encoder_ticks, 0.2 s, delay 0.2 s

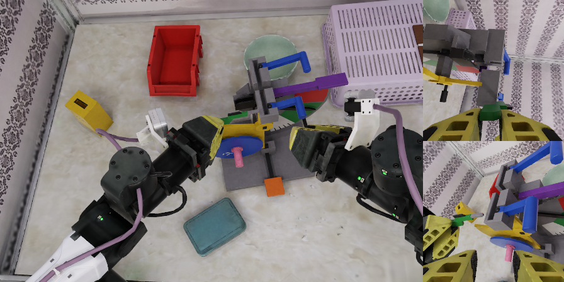R joints 46 61 52 -11 1 40, 261 -43 289, 67 65 -35, 38 -71 -59, 29. L joints -34 53 32 12 6 -91, 283 98 265, 77 -62 -16, 14 -8 99, 13. Camera -2 15 853, 40 14 -91, 6 -99 -13
2569,2743,2636,1923,2065,2501,29,1662,2647,2416,2179,2118,1015,13

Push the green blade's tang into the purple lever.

2426,2795,2771,1723,1829,2226,30,1840,2750,2588,1955,2365,1278,0
